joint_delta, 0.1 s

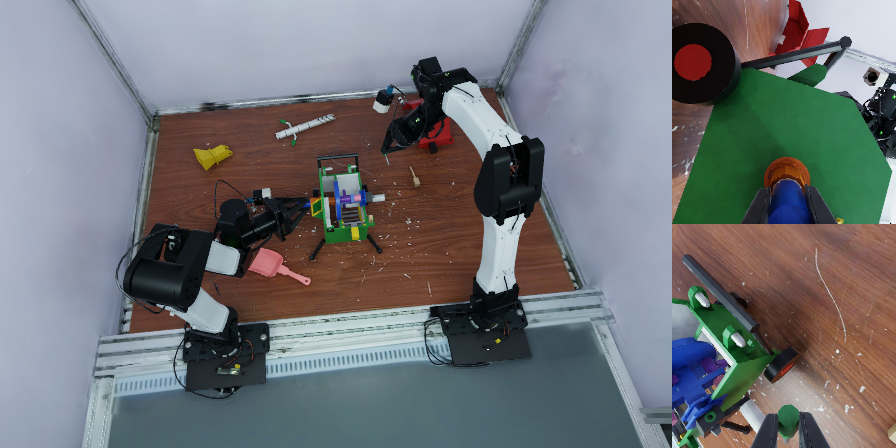R joints 12 116 109 -71 -33 -19, 400 -123 167, 4 57 -82, 57 -69 -45, 11. L joints -17 90 15 62 43 -97, 285 99 120, 49 -86 -15, 30 1 95, 18. Camera -199 45 936, 46 -2 -89, -9 -100 -2

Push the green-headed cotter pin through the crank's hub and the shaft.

R512482417601359600489 L500500500500500500482
